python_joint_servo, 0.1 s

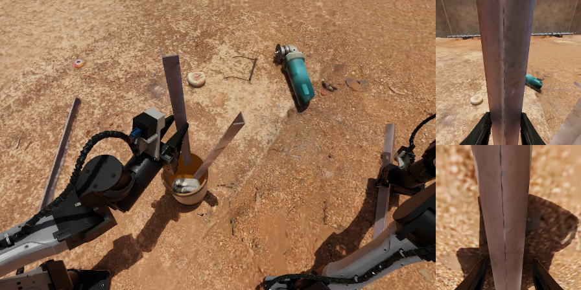R joints -46 130 98 -58 0 -24, 296 -618 13, 0 0 -100, -37 -93 1, 52. L joints -52 76 52 22 -23 1, 321 10 331, 88 -48 -4, -48 -88 -4, 33. Camera 66 -82 759, 44 1 -90, 3 -100 0
right.servo_j([-0.804, 2.262, 1.705, -1.016, 0.007, -0.427])
right.gripper.move(0.052)
left.servo_j([-0.902, 1.327, 0.907, 0.380, -0.404, 0.024])
left.gripper.move(0.033)

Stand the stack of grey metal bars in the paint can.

right.servo_j([-0.799, 2.288, 1.667, -0.963, 0.008, -0.432])
right.gripper.move(0.013)
left.servo_j([-0.895, 1.422, 0.795, 0.589, -0.389, -0.011])
left.gripper.move(0.012)
